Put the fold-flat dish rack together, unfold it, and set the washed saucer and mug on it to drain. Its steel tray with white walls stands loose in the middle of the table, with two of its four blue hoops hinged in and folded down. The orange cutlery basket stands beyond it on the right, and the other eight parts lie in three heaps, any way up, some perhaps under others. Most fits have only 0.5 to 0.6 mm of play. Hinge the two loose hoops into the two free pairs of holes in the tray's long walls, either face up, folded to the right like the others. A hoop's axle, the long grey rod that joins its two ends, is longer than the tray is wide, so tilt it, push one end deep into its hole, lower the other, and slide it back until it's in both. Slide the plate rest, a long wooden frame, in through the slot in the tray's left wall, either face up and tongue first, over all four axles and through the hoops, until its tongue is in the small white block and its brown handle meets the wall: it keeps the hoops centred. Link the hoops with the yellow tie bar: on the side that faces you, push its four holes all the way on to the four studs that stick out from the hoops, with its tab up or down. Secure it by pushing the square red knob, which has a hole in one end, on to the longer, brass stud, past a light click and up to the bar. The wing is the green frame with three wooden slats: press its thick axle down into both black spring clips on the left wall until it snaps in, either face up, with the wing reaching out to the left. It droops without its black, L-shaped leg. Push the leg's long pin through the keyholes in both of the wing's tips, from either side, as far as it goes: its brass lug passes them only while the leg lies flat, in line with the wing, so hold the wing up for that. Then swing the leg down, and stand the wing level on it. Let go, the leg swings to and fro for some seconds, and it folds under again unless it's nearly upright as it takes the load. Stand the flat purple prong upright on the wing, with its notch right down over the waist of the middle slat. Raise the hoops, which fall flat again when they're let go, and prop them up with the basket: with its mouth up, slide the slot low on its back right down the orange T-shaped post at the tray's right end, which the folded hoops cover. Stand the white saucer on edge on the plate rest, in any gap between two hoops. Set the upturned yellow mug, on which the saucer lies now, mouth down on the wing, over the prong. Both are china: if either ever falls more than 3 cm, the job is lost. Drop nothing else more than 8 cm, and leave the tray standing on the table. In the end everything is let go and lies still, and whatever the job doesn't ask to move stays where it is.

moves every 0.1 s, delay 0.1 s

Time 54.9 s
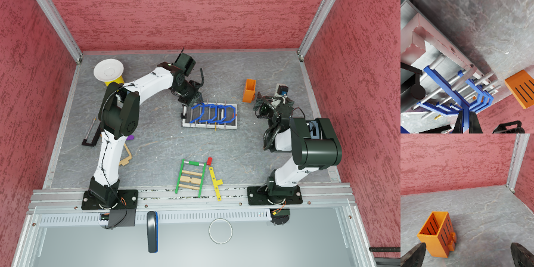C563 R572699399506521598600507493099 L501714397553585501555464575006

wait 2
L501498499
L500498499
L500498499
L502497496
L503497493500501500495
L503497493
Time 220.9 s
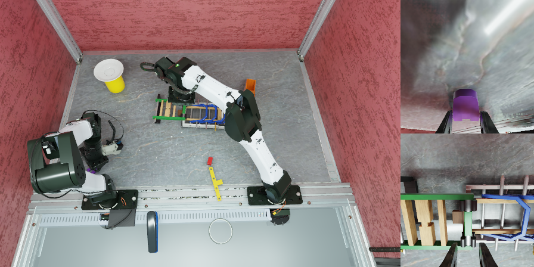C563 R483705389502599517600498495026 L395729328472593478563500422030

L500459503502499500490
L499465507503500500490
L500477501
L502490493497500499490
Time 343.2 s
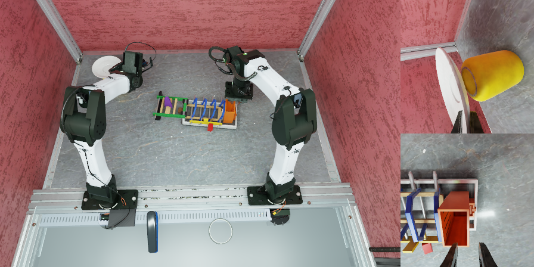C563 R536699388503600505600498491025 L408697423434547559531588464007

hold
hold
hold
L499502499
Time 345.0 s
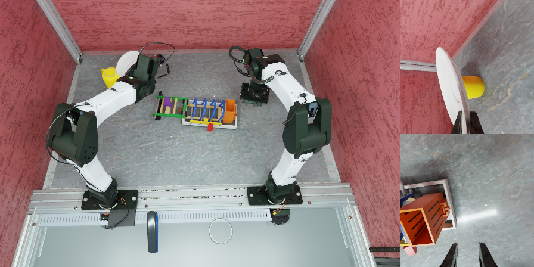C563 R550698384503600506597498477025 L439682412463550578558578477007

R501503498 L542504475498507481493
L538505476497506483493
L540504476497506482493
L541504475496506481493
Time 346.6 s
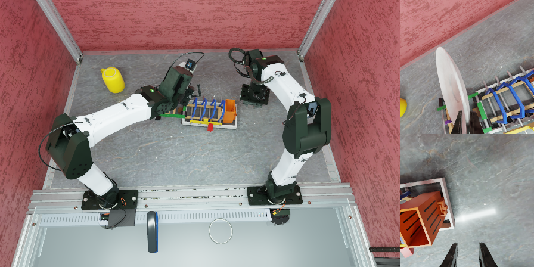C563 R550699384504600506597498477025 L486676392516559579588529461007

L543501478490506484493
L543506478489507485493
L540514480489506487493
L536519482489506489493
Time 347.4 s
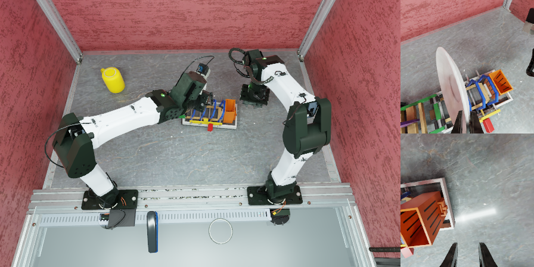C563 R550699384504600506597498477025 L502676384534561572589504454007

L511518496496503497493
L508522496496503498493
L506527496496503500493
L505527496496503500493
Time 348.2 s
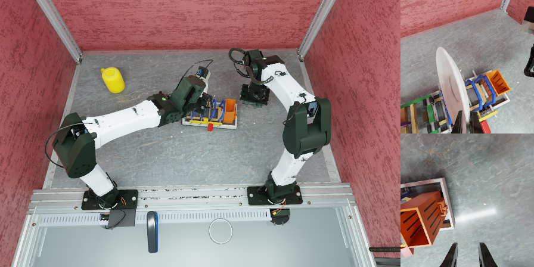C563 R550699384504600506597498477026 L503679384537560571589501453007

L507516496496503500493
L506517496496503501493
L506517496496503501493
L505516496496503501493
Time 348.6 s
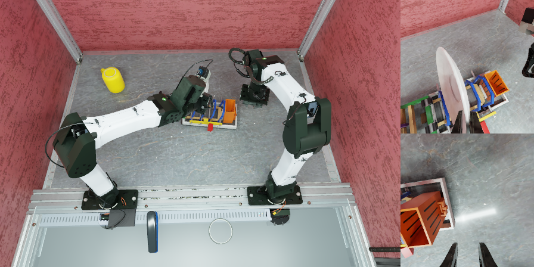C563 R550699384504600506597498477026 L504679384538560571588501453007

L503512497497502501493
L502505498
hold
hold
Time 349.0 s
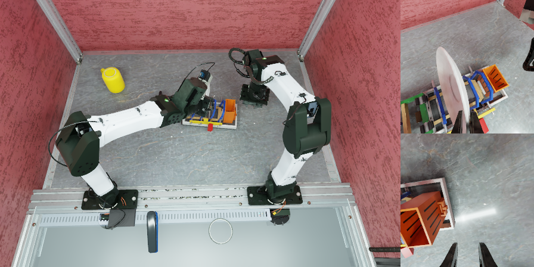C563 R550699384504600506597498477026 L505683383538563568587500451007

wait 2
L501501500501499499493
L501503500
L501505500502499499493
L500507502
L498511503
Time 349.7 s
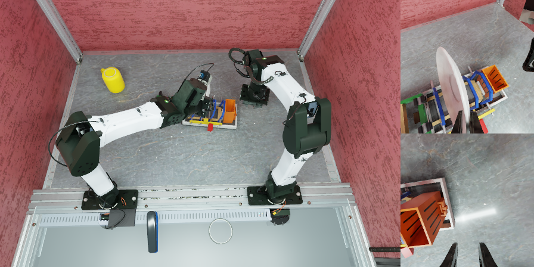C563 R550699384504600506597498477026 L505685383539562568587499451007

L496515504
L494520504
L493523503502499501493
L491524503502499503493
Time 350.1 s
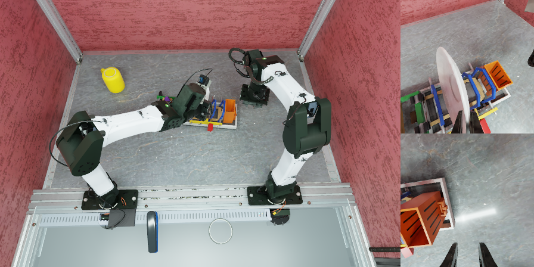C563 R550699384504600506597498477026 L504691382539562568587499451007

L490522504502499504493
L490516506502498505493
L492513505502499506493
L494511504503499508493
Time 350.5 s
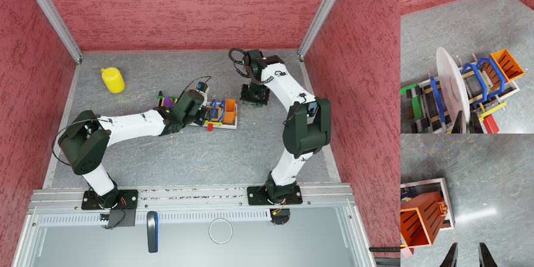C563 R550699384504600506597498477026 L502697382537564568587501451007

L495509503503499507493
L496509503502499508493
L497508503502499509493
L498507503503499509493
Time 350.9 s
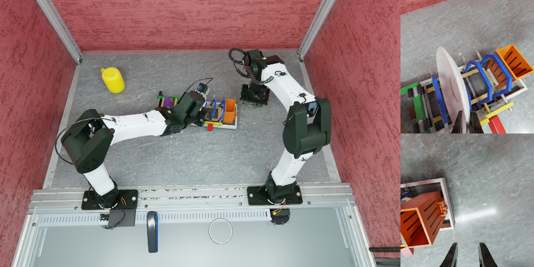C563 R550699384504600506597498477026 L501700383533565568588505452007

L499505502503500508493
L500502501503500507493
L500500501503500507493
L500501502502500507493
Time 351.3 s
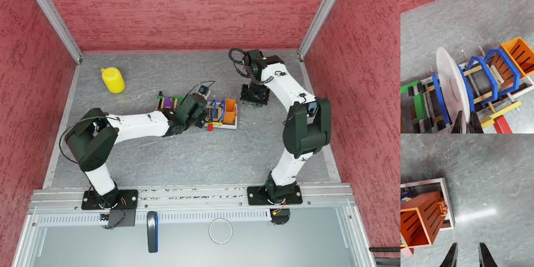C563 R550699384504600506597498477026 L501702383531566569587509452007

L500501502502500507493
L500502501501500507493
L500503500501500507493
L499503500501500506493
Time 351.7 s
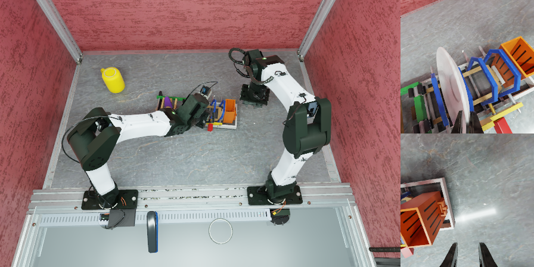C563 R550699384504600506597498477026 L502703383529566570587512452007

L498503500501500506493
L498503500500500505493
L498503500500500505493
L498502500500500505493
L498502500500500505493
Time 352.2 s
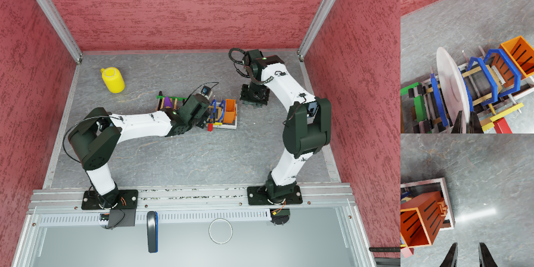C563 R550699384504600506597498477026 L502703383528566570587514452007

L498502500500500504493
L497502500500500503493
L497502500
L498502500
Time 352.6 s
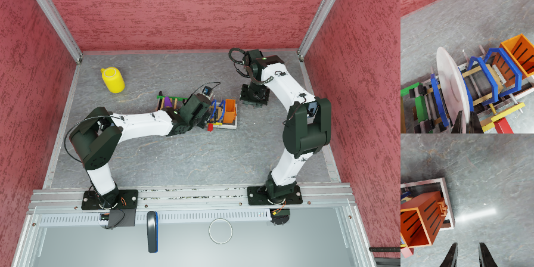C563 R550699384504600506597498477026 L502703383527567570586516452007

L498501500
L498501500
hold
hold
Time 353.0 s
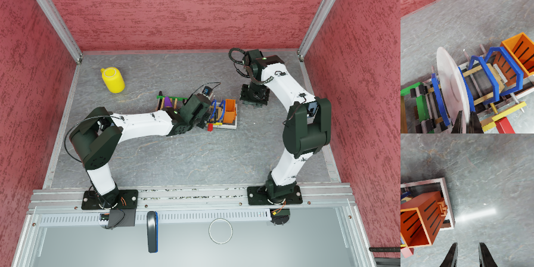C563 R550699384504600506597498477026 L502703383526567570586517452007

hold
L499501500500500500526
L499501500500500500526
L499501500500500500520
hold
L501501498
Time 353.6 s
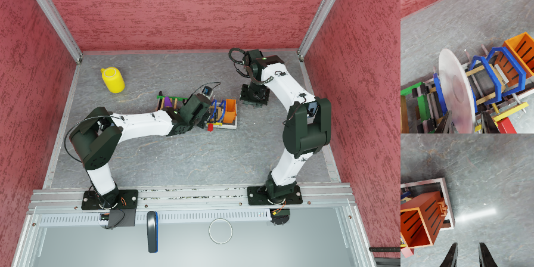C563 R550699384504600506597498477026 L501703383525567570586517453032

L501501498
L501501499
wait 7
L495490490
L491479481
L477473485499496500500
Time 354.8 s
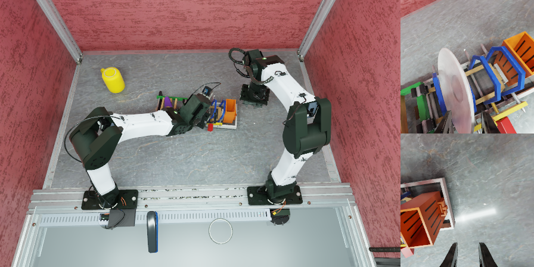C563 R550699384504600506597498477026 L501703382525568569586517452032

L468466494499492498500
L464471503499489498500
L458483511497487499500
L454490517496485500500
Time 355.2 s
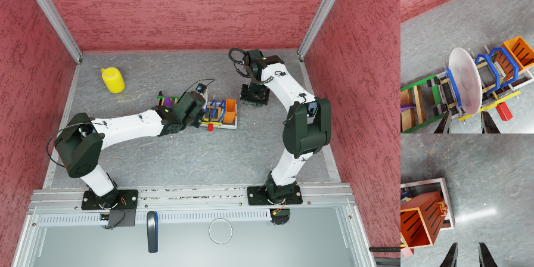C563 R550699384504600506597498477026 L494694380524567570588515456032

L455492519496485499500
L456490519497485498500
L458487518498486497500
L460486518498487497500
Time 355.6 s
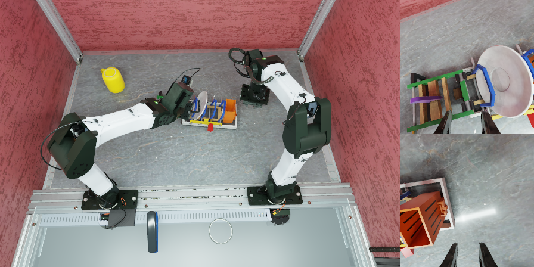C563 R550699384504600506597498477026 L480694387512570570594514469032

L460485518498487496500
L460485519498486496500
L462483519498487495500
L463481521499486495532
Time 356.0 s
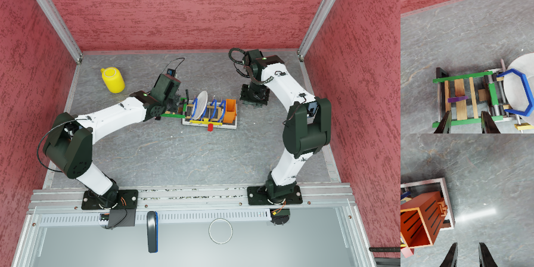C563 R550699384504600506597498477026 L466695393503573568598513482032

L463481521499486495532
L464483520499487496517
L463488520498487496535
L462492521498487497535
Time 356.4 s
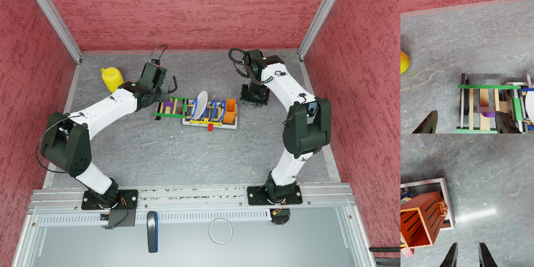C563 R550699384504600506597498477026 L455691399497573568599510494072

L463495520497487497519
L463498521496487497500
L463498521496487497500
L464497520497487497500
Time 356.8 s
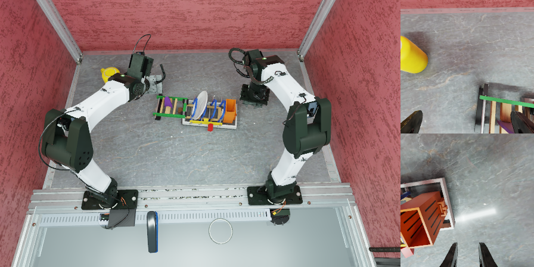C563 R550699384504600506597497477026 L441690407488576565599508509098

L463498520497486497500
L462498520497486497500
L463499520497487497500
L461500519496486498500
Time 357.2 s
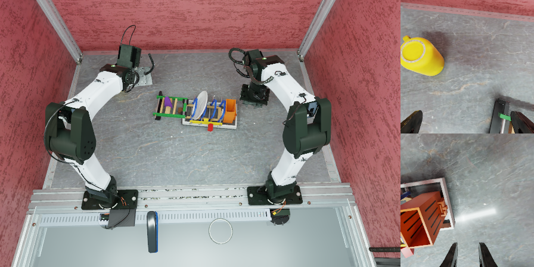C563 R550699384504600506597497477026 L429690414481577561597506522098

L461501519496486498500
L463501519496487497500
L462502518496486497500
L463503516496486497500
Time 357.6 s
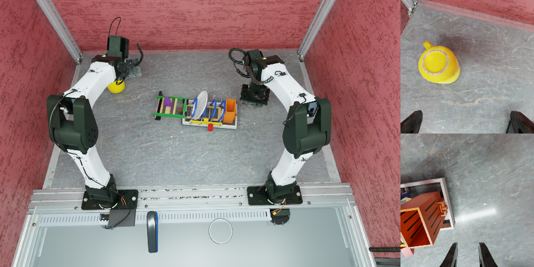C563 R550699384504600506597497477026 L418691419475579556594506533098

L466503515497487498500
L474503509497490498500
L479506507497492499500
L483508506498493499500
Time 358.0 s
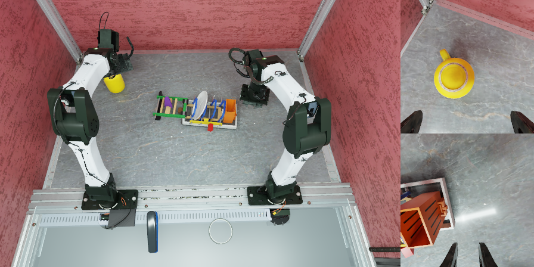C563 R550699384504600506597497477026 L407693425471581551590505544098

L485509507498494499500
L486508506499494499500
L487505506500495499500
L488502505500495499500
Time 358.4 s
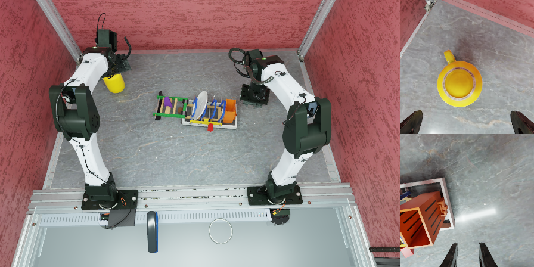C563 R550699384504600506597497477026 L404696426469582548588506547098

L489501506501495499500
L490501507501495499500
L490502506500495499500
L491501506500496500500
